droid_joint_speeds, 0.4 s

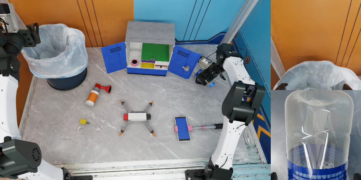R joints -14 137 116 -58 -12 -49, 502 -391 30, 23 15 -96, 60 -80 2, 93. L joints 14 101 107 -18 15 4, 532 394 404, 98 -2 -21, -2 -100 0, 70. Camera 2 18 860, 47 -3 -88, -5 -100 0

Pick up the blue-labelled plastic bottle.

[0.00, 0.00, 0.00, 0.00, 0.00, 0.00, 0.00, 0.00, 0.00, 0.00, 0.00, 0.00, 0.00, 0.25]
